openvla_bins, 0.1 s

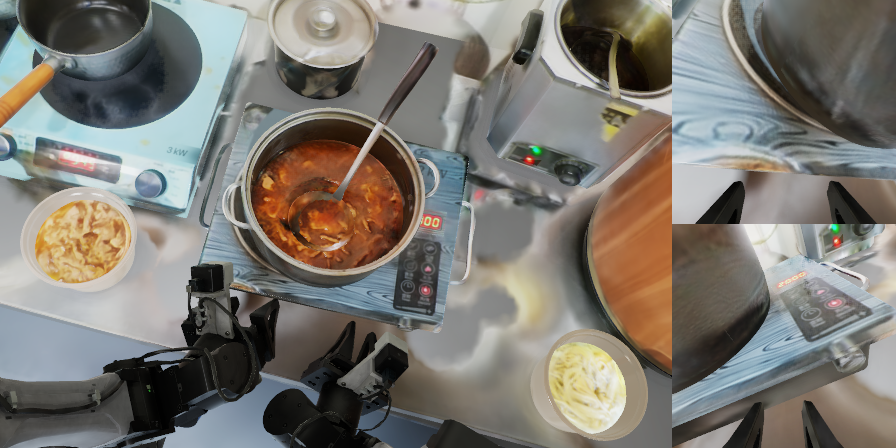R 33 154 830, 26 -71 65, 81 53 25, 30. L -114 112 828, 33 -49 81, 93 3 -37, 60. Camera 872, 13 -39 -91

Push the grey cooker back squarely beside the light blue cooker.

128 125 126 131 114 138 119 127 127 130 132 122 131 131
